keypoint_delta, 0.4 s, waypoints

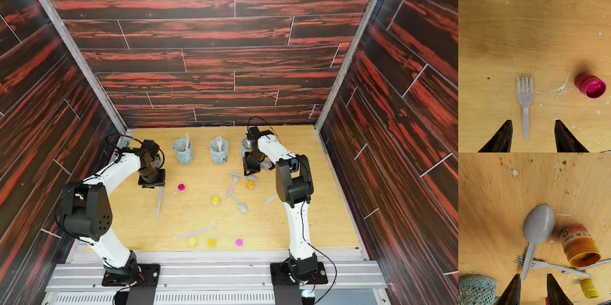R 72 828 535, -29 96 -3, 4 -2 -100, 28. L -321 797 445, 3 100 8, 100 -4 7, 44. Camera 881, -1 78 62, 100 1 0

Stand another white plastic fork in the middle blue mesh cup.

R499491502497500505497500496 L496509503500502485491499485
